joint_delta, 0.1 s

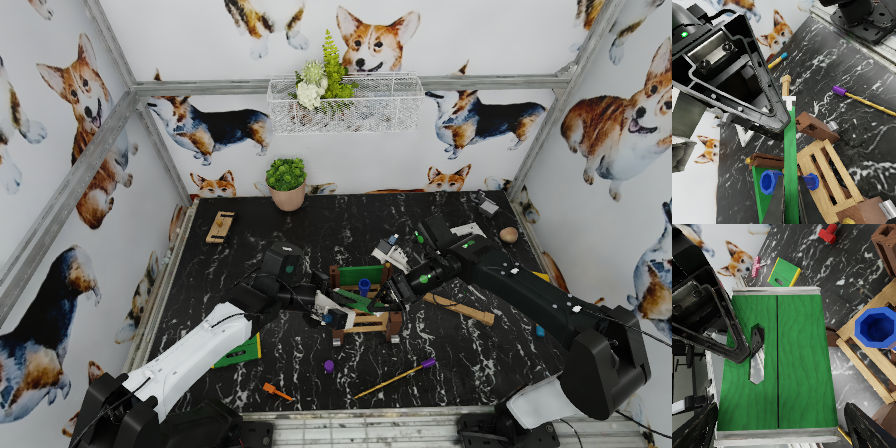R joints 28 85 69 -50 -52 1, 220 -35 206, -17 80 -57, 55 -40 -73, 94. L joints -31 70 49 -18 45 78, 214 29 219, 8 -89 -45, -70 27 -66, 8. Camera -130 61 891, 64 -1 -76, -3 -100 -1

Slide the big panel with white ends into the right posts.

R443499553389477417501 L498500502501499500492
